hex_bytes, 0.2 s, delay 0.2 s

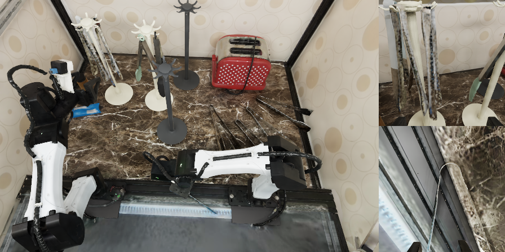R -7 784 177, -4 100 1, 42 1 91, 33. L -332 540 472, 29 14 95, 96 -1 -29, 72. Camera 862, 2 88 48, 100 -2 0

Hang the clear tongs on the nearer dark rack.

7E37E98928057E7839A67800800800800800800345
